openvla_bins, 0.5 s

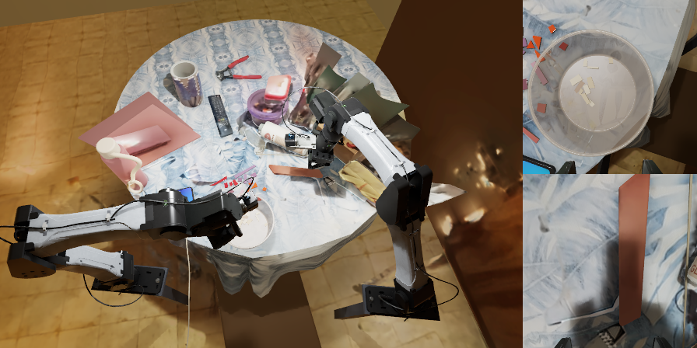R 161 -46 928, -24 46 86, 9 -87 49, 51. L -75 129 745, 37 17 91, 52 78 -36, 42. Camera 924, 1 -48 -88

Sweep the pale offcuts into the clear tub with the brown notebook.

done
